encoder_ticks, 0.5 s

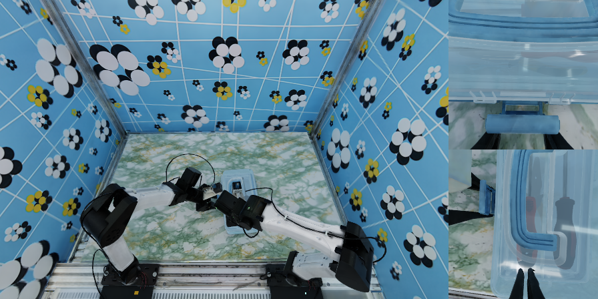R joints 60 75 58 -56 18 50, 183 -96 143, 41 8 -91, 12 -99 -3, 5. L joints -36 101 52 -3 34 36, 270 -10 65, 6 -74 -67, -99 -11 3, 45. Camera -114 -53 901, 63 1 -77, 1 -100 -1
2731,2897,2703,1411,2257,2612,5,1642,3197,2634,2010,2435,2454,45

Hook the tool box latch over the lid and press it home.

2731,2910,2690,1396,2242,2612,4,1591,3232,2795,1752,2306,2476,34
